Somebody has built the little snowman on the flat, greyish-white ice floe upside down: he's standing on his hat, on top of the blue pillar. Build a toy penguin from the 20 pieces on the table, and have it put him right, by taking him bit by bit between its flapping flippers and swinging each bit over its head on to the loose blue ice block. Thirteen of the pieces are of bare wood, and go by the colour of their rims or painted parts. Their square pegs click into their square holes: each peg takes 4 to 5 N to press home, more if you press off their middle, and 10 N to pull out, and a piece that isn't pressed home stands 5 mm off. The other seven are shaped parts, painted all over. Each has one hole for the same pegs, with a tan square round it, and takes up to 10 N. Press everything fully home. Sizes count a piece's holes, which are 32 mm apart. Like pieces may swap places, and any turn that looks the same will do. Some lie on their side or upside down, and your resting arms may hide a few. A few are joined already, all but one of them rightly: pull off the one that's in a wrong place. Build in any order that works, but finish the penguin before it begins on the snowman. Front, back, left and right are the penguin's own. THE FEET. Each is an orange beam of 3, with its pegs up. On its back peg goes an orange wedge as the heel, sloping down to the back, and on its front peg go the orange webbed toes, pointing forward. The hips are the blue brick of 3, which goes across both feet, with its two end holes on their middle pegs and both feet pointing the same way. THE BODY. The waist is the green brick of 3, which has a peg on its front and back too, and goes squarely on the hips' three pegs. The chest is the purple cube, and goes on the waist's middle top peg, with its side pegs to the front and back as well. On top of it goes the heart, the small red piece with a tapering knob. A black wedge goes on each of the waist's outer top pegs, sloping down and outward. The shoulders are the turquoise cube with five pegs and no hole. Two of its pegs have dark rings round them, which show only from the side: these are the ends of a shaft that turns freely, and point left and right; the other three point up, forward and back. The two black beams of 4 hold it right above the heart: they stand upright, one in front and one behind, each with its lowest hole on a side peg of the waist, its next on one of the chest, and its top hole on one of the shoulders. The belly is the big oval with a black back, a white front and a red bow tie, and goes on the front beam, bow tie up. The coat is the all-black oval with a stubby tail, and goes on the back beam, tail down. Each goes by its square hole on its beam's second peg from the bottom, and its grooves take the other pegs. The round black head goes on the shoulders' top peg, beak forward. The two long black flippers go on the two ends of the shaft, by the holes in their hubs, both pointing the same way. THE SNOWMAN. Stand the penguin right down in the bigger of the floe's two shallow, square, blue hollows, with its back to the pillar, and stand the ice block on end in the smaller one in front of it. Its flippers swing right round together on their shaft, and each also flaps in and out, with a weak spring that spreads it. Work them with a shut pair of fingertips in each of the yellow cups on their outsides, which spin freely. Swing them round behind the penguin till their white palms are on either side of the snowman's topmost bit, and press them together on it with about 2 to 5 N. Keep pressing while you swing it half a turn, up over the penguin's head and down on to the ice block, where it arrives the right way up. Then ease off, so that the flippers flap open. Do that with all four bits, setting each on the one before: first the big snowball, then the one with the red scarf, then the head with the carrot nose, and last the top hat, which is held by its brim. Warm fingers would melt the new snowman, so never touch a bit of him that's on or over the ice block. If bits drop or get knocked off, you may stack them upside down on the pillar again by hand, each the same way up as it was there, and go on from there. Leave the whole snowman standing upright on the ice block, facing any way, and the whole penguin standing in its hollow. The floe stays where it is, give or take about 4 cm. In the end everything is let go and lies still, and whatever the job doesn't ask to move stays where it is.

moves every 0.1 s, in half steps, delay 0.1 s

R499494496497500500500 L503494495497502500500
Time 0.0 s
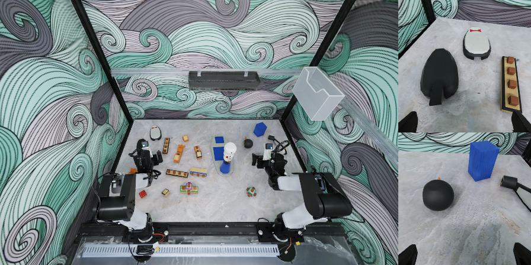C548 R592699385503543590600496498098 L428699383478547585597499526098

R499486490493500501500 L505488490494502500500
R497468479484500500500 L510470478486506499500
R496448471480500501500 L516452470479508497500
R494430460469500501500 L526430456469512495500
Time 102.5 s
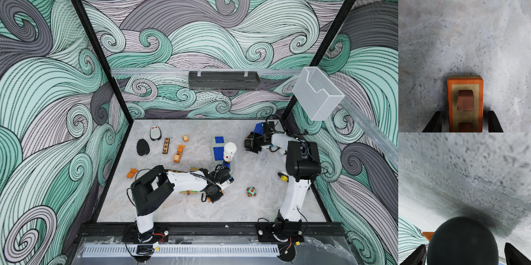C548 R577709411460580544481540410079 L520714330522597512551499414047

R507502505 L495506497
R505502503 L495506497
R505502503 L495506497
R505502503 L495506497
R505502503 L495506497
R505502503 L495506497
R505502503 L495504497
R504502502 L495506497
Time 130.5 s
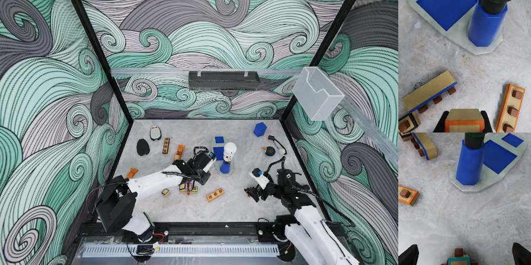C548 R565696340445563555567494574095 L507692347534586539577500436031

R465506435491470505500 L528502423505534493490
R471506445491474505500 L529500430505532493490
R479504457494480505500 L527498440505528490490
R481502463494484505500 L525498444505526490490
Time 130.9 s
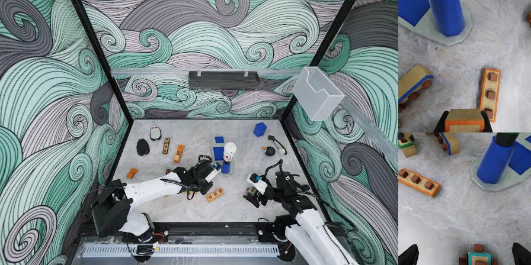C548 R561697332439565546557495582095 L511694335540585533563500422031

R482498470495486507500 L517496456503520492490
R485498473495488507500 L515500468503516492490
R486498478495490507500 L510506475503512492490
R487498479497492505500 L509510477503510492490
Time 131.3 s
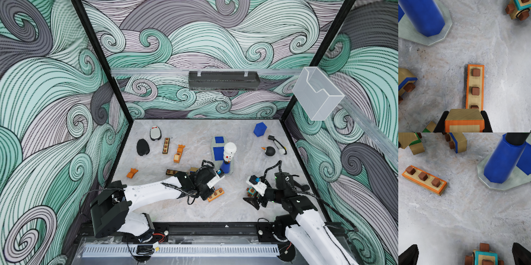C548 R561697330438565543554496584095 L513695330544585530556501417031

R487496482498492507500 L509510477503510492490
R490498482498492507500 L508502482503508492490
R490498482497494505500 L507502486501506492490
R490498482495494507500 L506504489502504493490
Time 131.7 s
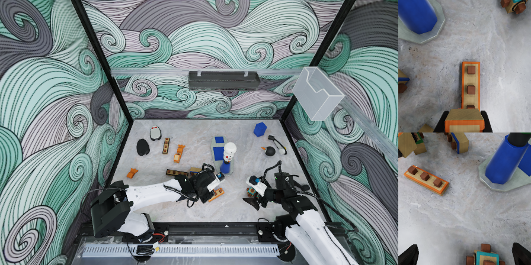C548 R560697330437565543553495585095 L513698328545585529553501415031

R490498482495494507500 L505510488500504494490
R491500484495494507500 L504512489500504494490
R491498484495494507500 L504510489500504494490
R491498484495494507500 L502506487499504496490
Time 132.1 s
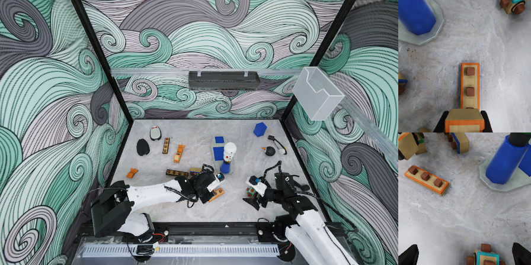C548 R560697330437565543553495585095 L514699328546584530553501415031

R490498482495494507500 L504502489
R488498484497494505500 L504502489
R490498485497494505500 L501502489
R491498484497494505500 L502500490
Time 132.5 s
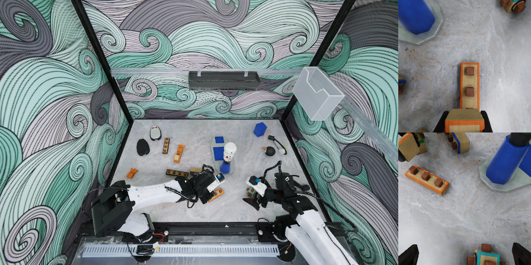C548 R560697330437565543553495585095 L514699328546584529553500415031

R493498485497494505500 L502498490
R493498485497494505500 L502498490
R493498485497496505500 L502498490
R490498485495494507500 L502498490
R491498484495494507500 L502500490
R493498485495496507500 L502500490
R490498485495494507500 L501498492
R490498485495494507500 L502496493
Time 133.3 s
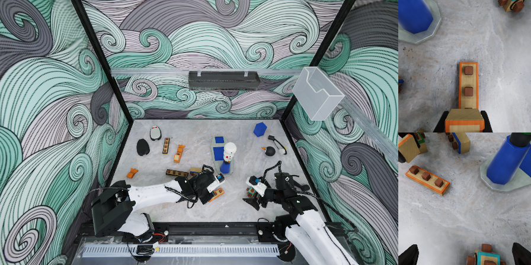C548 R560697330437565543553495585095 L514700328547584528552500415031

R490498485495494507500 L500496494
R491498484495496507500 L500496494
R490498485495496507500 L500496494
R493498485497496505500 L500496494
R493498485497496505500 L500496494
R493498485497496505500 L500496494
R493498485495496507500 L500494497
R493500485495496507500 L502494499
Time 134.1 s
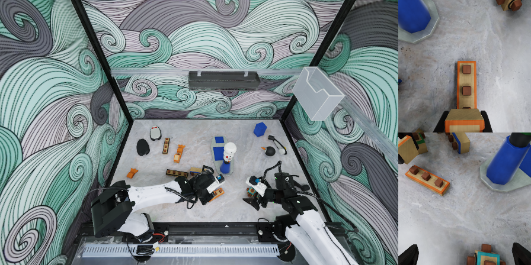C548 R560697330437565543553495585095 L514700327547584528552499414031

R493500485495496507500
R490500485495494507500
R490500485495494507500
R490500485497494505500 L500506500
R491500484495494507500 L502510499503500500490
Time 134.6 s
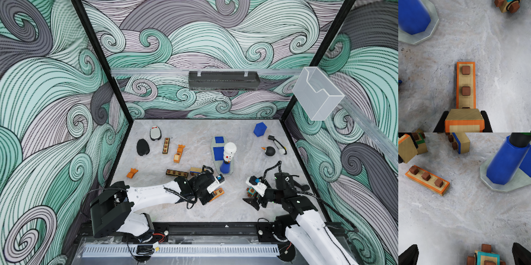C548 R560697330437565543553495585095 L514700327548583528551499414031

R493500485495496507500 L500516497
R493500485495496507500 L502520499
R490500485495494507500 L500520503
R490500485495494507500 L501520504501500502490
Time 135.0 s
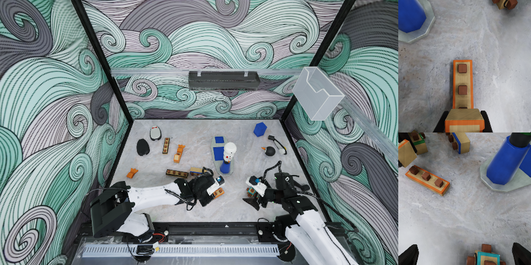C548 R560697330437565543552495585095 L514701325549583528550499414031

R491500484495494507500 L501522504
R491500484495494507500 L501526504
R490500485495494507500 L500526506
R490500485495494507500 L500526506
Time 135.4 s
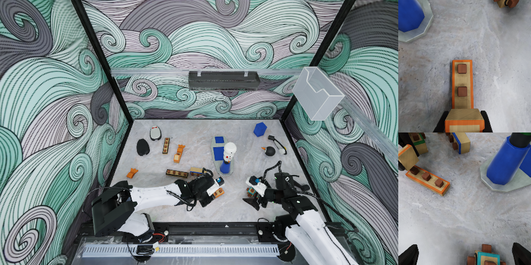C548 R560697330437565543552495585095 L514703326549582528550499413031

R491500484495496507500 L500518506
R491500484495496507500 L498514504
R493500485495496507500 L498512504
R493500485497496505500 L497512505
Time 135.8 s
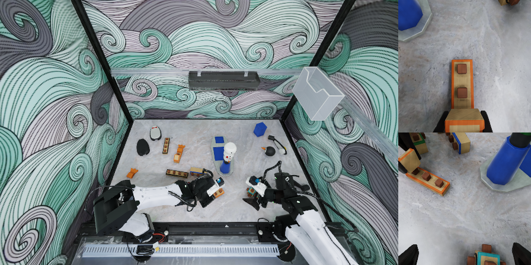C548 R560697330437565543552495585095 L515705326550582528550499413031

R493500485497496505500 L495512504
R491500484497494505500 L495512504
R493500485495496507500 L495512504
R493500485495496507500 L495512504
R493500485495496507500 L495512504
R491500484495494507500 L495510504
R491500484495494507500 L497506503
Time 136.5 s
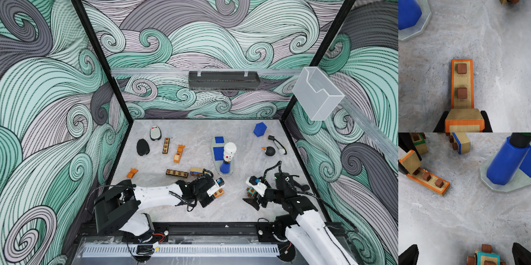C548 R560697330437565543552495585095 L515705326549582528550500413031

R491500484495494507500 L498504501
R491500484495496507500 L498504501
R491500484495496507500 L497504503
R493500485495496507500 L497504503
R493500485497496505500 L497504503
R493500485497496505500 L498504501
R493500485497496505500 L498504501
R493500485495496504500 L498504501
R493500485494496505500 L497504503
R494502487494496505500 L497504503
R494500487495496504500
R493500485497496505500
R493500485497496505500
R494500487497496505500 L498504501
R494500487495496504500 L498504504
R493500485494496505500 L497504505501498502490
R493500485494496505500 L498502507
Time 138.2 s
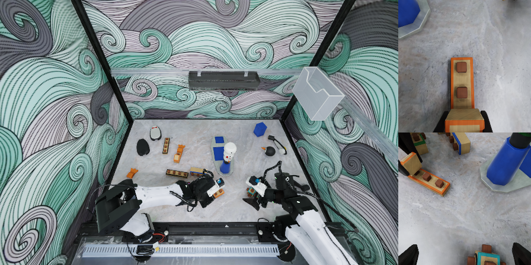C548 R560697330436564543552495585095 L515706326549583528550500413031

R494500487494496505500 L498502507
R493502485495496504500 L497500505
R493500485497496505500 L497500505
R493500485497496505500 L497500505
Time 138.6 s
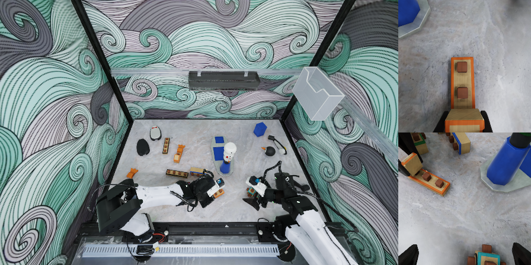C548 R560697330437564543552495585095 L514707326548583528550500413031

R494500487497496505500 L498498507
R494500487495496504500 L498498507
R493500485494496505500 L498498507
R493500485494496505500 L498498507
R494500487494496505500 L500498506
R494500487495496504500 L500498506
R493500485497496505500 L498498504
R493500485495496507500 L498498504
R494500487497496505500 L498498504
R493500485497496505500 L500504506
R493500485497496505500 L500510506500496500490
R493500485497496505500 L501514504
R493500485494496505500 L500514503
R493500485494496505500 L500508503
R493500485495496504500
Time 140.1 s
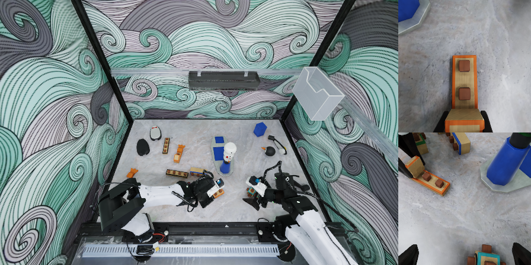C548 R560697330436564543552495585095 L514709326547583528550501414031

R494500487495496504500
R494500487494496505500
R494500487494496505500
R493500485494496505500
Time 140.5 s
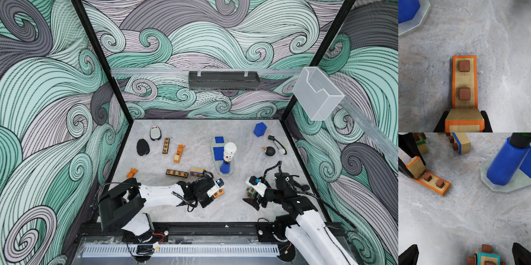C548 R560697330436564543552495585095 L514709327548583529550501414031

R493500485497496505500
R493500485497496505500
R494500487497496505500
R493500485497496505500
R493500485497496505500
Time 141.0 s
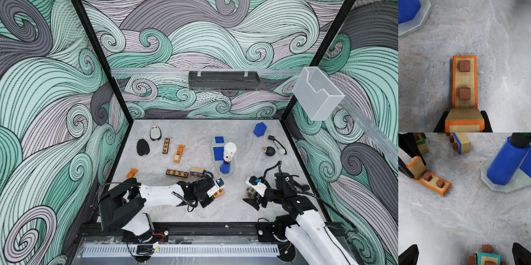C548 R560697330437565542552495585095 L514709327548583529551501414031

R493500485497496505500
R494500487497496505500
R494500487495496504500 L499508498
R494502487494496505500 L499512498
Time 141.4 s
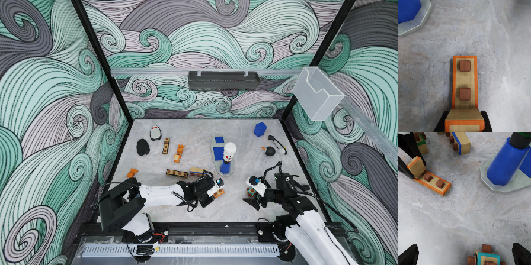C548 R560697330436564543552495585095 L515709327548583529551501414031

R494502487494496505500 L492520497498500504490
R492502488495496504500 L484530490495500510490
R492502488495496504500 L475536487493500514490
R492502488495496504500 L469542482490500516490
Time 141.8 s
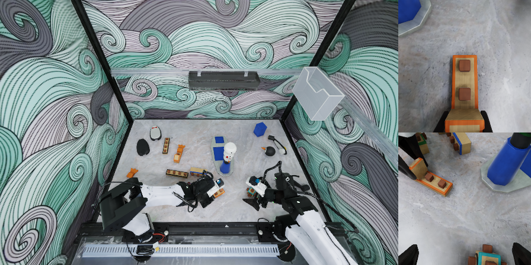C548 R560697329436564542552495585095 L515710327548582529551500414031

R494502490495496504500 L463548479489500520490
R495502488495496504500 L456556474488502523490
R495502488495496504500 L451562471485502526490
R492502488495496504500 L447568469485502529490
R492502488495496504500 L447568469484502527490
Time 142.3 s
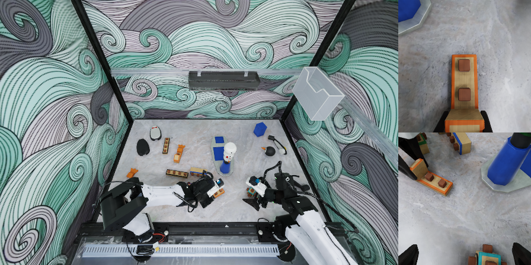C548 R560697329436564542552496585095 L515710327549582529551500414031

R494500490495496504500 L447568469484502524490
R494500490497496505500 L448568471485502526490
R494500490497496505500 L448568471490502528490
R492500488495496504500 L448564471489502530490
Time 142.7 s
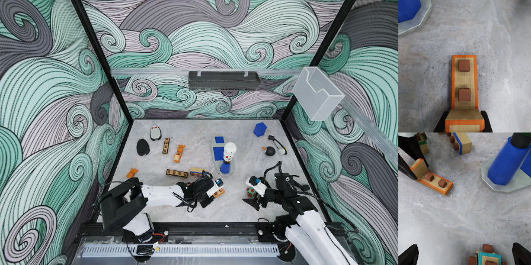C548 R560697329436564542552496585095 L515710327550582529551499414031

R492502488495496504500 L445564471489502533490
R494502490495496504500 L445564471485502534490
R494500490495496504500 L447562472485502534490
R494502490495496504500 L450560472482502531490
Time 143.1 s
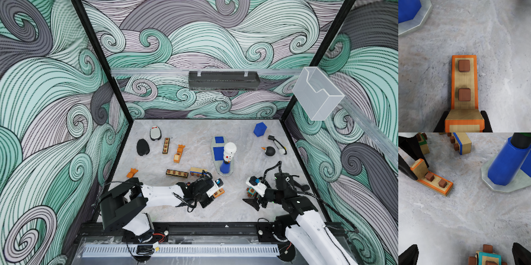C548 R560697329436564542552496585095 L515710327550581529551499414031

R494502490495496504500 L450560469482502529490
R494502490495496504500 L500500500500500500490
R494502490495496504500 L500500500
R494502490495498504500
R495502491495498504500
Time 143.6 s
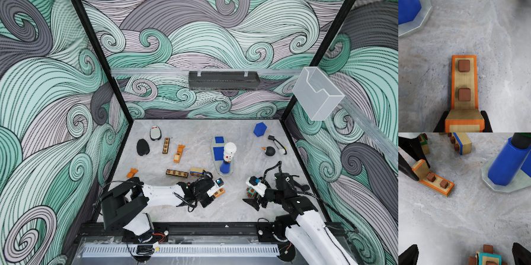C548 R560697329436564542552496585095 L515710327550581530552499414031

R495502491
R496502493
R498502491 L499502498
R498502491 L499502498
R496502493 L499502498
R498502494 L499502498
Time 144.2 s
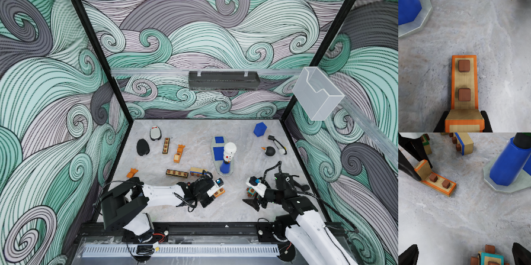C548 R559697329435564541551497586095 L515710327550581530552499414031

R498500494 L497502497
R498500494 L499502498
R498500494 L497502497
R498500494 L497502497
R498500494 L499502498
R498500494 L499510498
R498500494 L499516498
R497500497 L497516497
L496514498
L493514495497500505518
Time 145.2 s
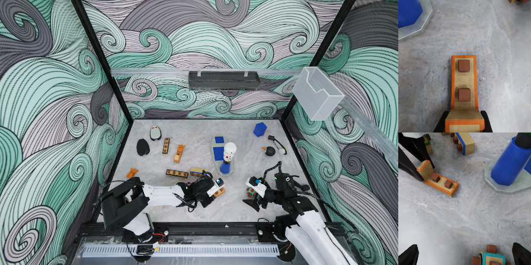C548 R559697328435564541551498586095 L516710328552580531552499414031

L493514495497500505518
L493514495497500505516
L497502497
L503494500
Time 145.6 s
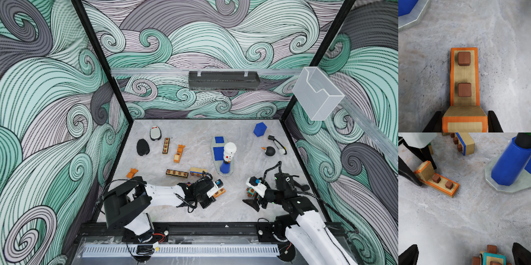C548 R559697328435564540551498586095 L515713327549582529552500414047

L503492500
L497484497
L493474495
L487456491
L480440489
L474434494502498499500
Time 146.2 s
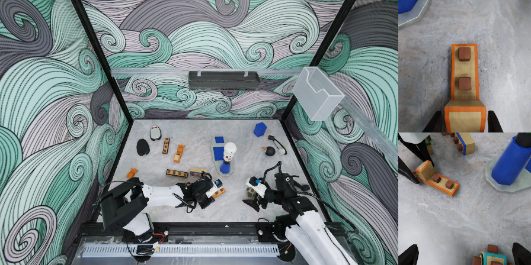C548 R559697328435564540551498586095 L513711326549582529552500414047

L469438498500496503500
L453440516499492511500
L442432534499488514500
L433430545500484516500
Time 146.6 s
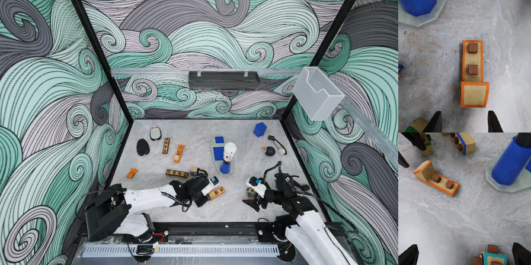C548 R559697328434564540551498586095 L507703327546583531556500417047

L429434540502486517500
L427444534499490520500
L450458519499496514500
L448464519499496514500
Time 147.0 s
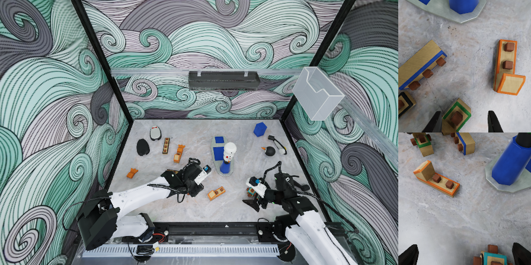C548 R559697328434564540551499586095 L497695336535587535565504424047

L440464523497494515500
L429458535497490515500
L425458539499490514500
L424468531496492514500
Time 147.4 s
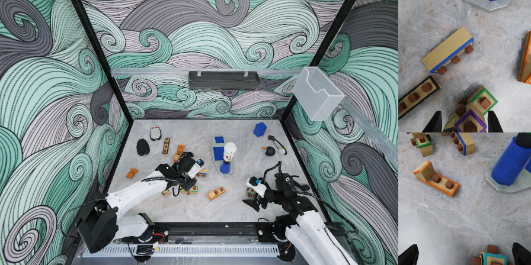C548 R559697328434564540551498586095 L487693341525590535571508430047

L420476527493492517500
L420476524492494515500
L423478524491494513500
L422480523489494512500
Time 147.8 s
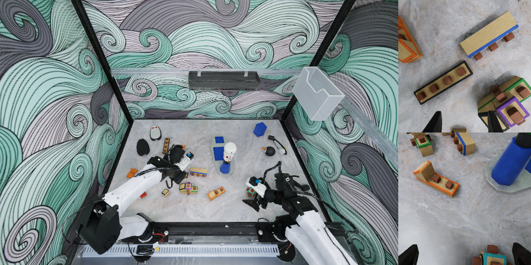C548 R559697328434564540551498586095 L473691348514593534577511437047

L422482520489494512500
L422480517488496510500
L424480516488496508500
L424480513487496506505
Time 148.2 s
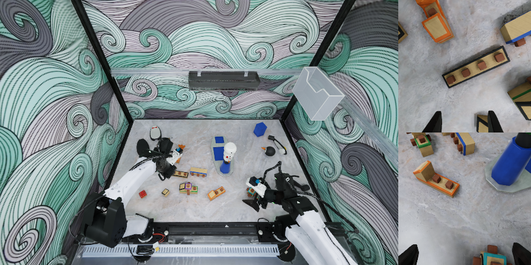C548 R559697328434564540551498586095 L458691352505595529582513445047

L426480509485496505505
L427480508485496505500
L426480506486496502500
L426482503484496500500
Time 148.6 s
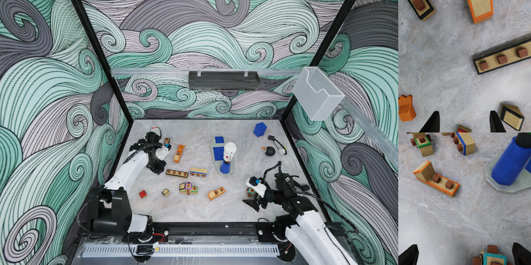C548 R559697328434564540551498586095 L445690355499597523586513451051

L425482502484496500500
L426486498485496497500
L428488496485496497500
L428492493485496495500
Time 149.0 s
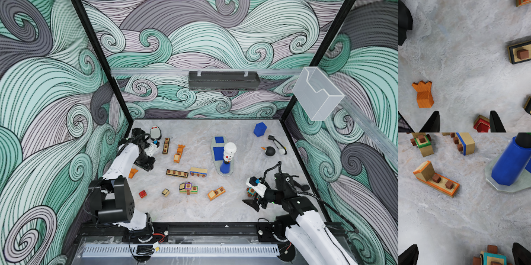C548 R559697328434564540551498586095 L429690358494599515590512459051

L432502492485496495500
L434510491486496493500
L437516491485496492500
L438518493488496492500
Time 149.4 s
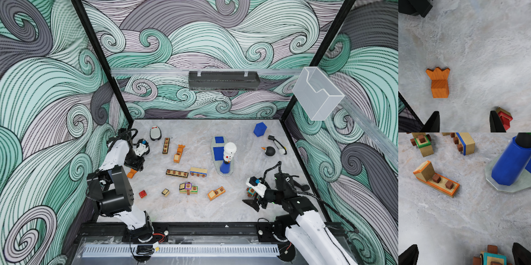C548 R559697328434564540551498586095 L415693357494600506594508466051

L445514495491496492500
L455510494493498492500
L469502501496500493500
L480504504498502494500
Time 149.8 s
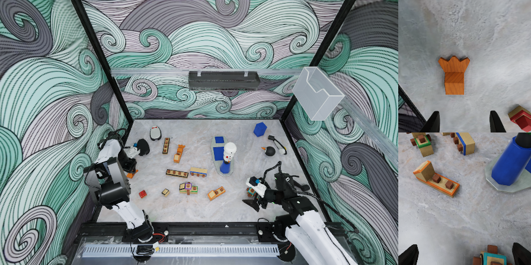C548 R559697328434564540551498586095 L404699355497600499596503472051

L490506506500504494500
L494508505502504496500
L494508505
L498506504502504496500
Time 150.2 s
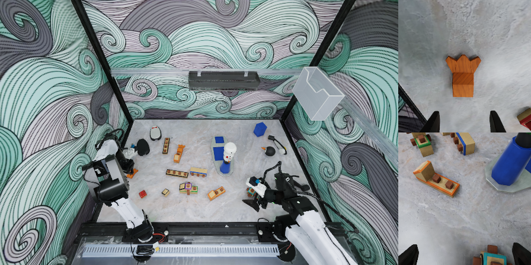C548 R559697328434564540551498586095 L401701355497600498596502473051

L503510500500504494500
L507512499498504494500
L509514498498504494500
L510512499499504496500
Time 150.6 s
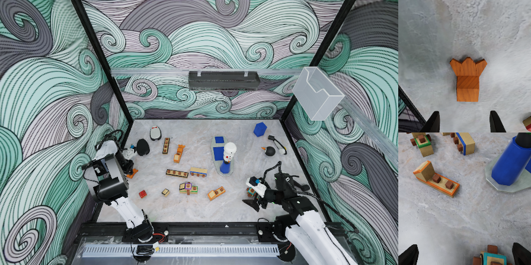C548 R559697328434564540551498586095 L400703356497600498596502473051

L510506499500504494500
L508500501500504494500
L508496501500504494500
L510496499500504494500
